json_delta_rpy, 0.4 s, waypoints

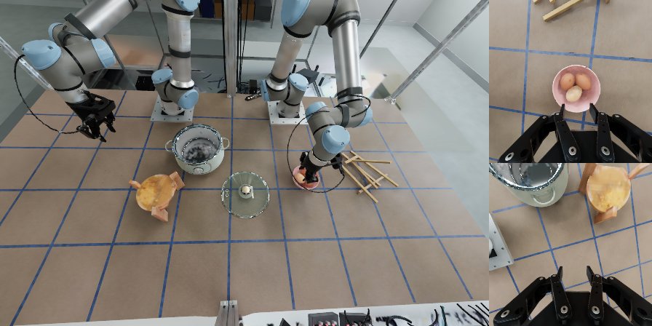R 402 -510 224, 10 -3 -99, 96 -26 10, 56. L 520 338 108, -10 6 -99, 99 12 -9, 57. Camera 870 11 807, -50 6 -86, 3 100 6

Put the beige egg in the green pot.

{"right": {"position": {"x": -0.2, "y": 0.1, "z": 0.1}, "grip": 0.63}, "left": {"position": {"x": -3.5, "y": 9.7, "z": -14.8}, "rotation": {"roll": 0.4, "pitch": 0.0, "yaw": 2.5}, "grip": 0.62}}
